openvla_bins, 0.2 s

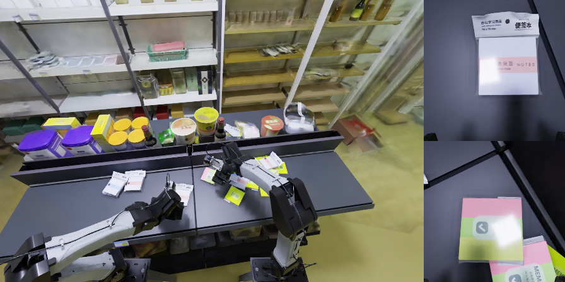R 28 159 865, -44 31 84, 38 -78 49, 92. L -181 286 761, 8 14 99, 99 13 -10, 90. Camera 854, -1 -65 -76

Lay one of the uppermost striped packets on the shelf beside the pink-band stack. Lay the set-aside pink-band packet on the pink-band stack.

128 128 128 128 128 128 255 128 128 129 127 128 128 250
